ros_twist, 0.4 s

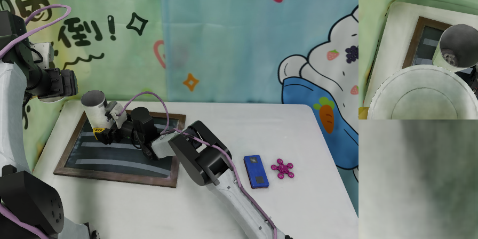R 423 310 62, 31 95 -5, 95 -31 0, 75. L 323 353 301, 56 17 -81, 27 -96 -1, 78. Camera -118 -2 726, 65 5 -76, 7 -100 -1

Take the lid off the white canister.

right_twist: {linear: {x: 0.005, y: -0.006, z: 0.012}, angular: {x: -0.12, y: 0.03, z: -0.04}}
right_gripper: {position: 0.064}
left_twist: {linear: {x: -0.095, y: 0.027, z: 0.050}, angular: {x: -0.01, y: 0.01, z: 0.04}}
left_gripper: {position: 0.067}
